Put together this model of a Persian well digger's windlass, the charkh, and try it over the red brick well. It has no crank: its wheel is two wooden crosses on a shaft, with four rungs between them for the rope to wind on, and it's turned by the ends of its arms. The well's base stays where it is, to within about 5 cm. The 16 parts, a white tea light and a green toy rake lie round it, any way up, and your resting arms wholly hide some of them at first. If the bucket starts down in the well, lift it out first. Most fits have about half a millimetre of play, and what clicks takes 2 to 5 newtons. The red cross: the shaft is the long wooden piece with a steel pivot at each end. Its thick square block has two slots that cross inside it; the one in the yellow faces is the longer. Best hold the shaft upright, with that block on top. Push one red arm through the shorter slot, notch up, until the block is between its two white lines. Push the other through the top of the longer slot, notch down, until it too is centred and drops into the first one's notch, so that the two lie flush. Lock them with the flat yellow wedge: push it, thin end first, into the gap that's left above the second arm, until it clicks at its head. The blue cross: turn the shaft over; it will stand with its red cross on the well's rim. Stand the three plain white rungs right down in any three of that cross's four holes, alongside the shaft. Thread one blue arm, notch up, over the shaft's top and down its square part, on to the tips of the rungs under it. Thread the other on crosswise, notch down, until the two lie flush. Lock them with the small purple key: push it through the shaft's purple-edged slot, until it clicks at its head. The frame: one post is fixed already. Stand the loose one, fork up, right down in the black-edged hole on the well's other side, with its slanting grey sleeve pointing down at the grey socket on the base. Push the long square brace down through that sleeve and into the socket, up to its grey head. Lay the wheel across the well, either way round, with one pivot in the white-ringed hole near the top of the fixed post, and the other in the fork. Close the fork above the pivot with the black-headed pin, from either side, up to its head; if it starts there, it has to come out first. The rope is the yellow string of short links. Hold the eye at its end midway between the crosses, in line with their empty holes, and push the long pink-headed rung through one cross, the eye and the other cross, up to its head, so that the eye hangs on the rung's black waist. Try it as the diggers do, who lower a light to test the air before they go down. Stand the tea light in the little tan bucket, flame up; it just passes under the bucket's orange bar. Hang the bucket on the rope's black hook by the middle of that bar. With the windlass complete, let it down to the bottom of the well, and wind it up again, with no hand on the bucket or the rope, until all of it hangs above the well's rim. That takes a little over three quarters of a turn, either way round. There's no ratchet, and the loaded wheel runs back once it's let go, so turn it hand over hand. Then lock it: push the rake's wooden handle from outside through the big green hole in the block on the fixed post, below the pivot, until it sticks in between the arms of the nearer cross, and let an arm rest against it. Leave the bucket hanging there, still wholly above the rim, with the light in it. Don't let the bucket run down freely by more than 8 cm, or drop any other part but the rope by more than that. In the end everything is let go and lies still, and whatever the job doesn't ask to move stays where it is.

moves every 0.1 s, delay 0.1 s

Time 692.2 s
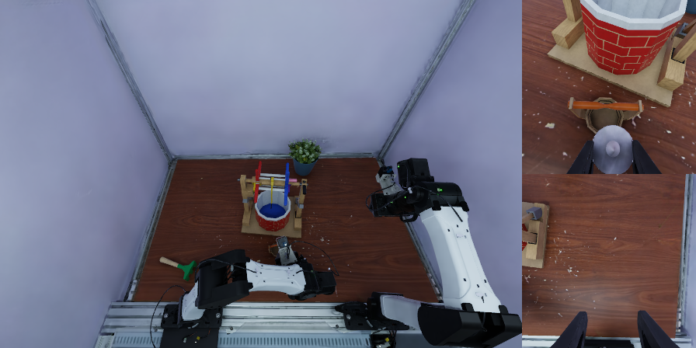C551 R593661342500591540600500501049 L517708323481561577595491530035

L490513504502499508490
L489514505502499509490
L489513504502499509490
L488510503502499509490
L487507503502499508490
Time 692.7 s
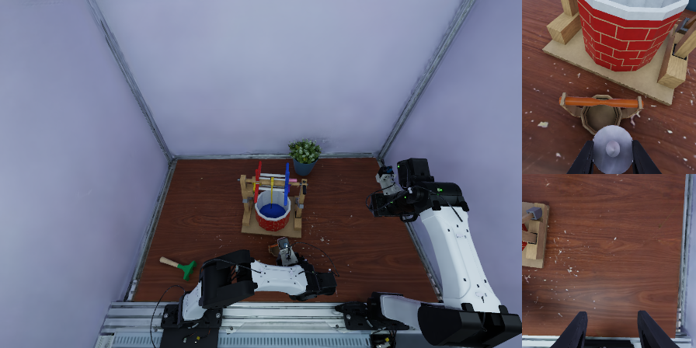C551 R593661342500591540600500501049 L518711324481561577595491530035

L488505503502500508490
L488505503502500508490
L487505503502500508490
L487506502502499508490
L487506501501499508490
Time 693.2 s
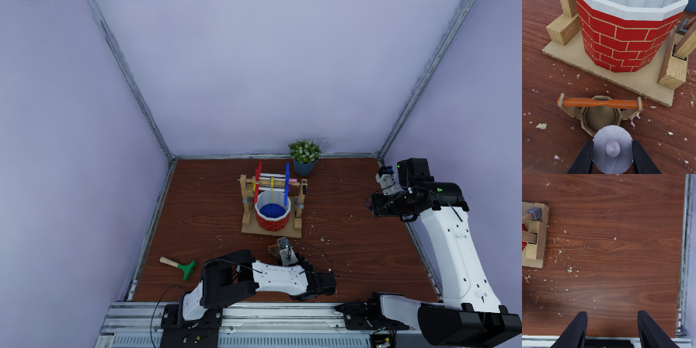C551 R593661342500591540600500501049 L517711324480559578595492530035

L491503500500500505490
L494500500
L497499500
L500497500
L501497500
